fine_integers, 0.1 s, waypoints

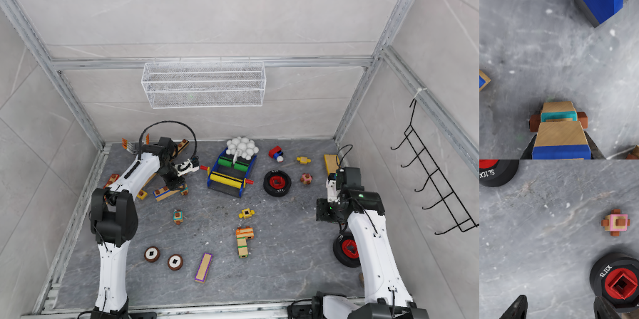R 267 -345 180, 33 -6 -94, -14 -99 1, 54. L 471 167 52, 10 -24 -96, -86 -50 4, 31. Camera -67 -30 912, 61 -4 -79, -5 -100 2
26687,-34528,17956,30564,-2197,5311,5443,47130,16689,5237,25690,-14697,3113,3130

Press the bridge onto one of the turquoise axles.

26693,-34555,17921,30561,-2112,5244,5550,47008,16791,5051,25798,-14714,3105,0
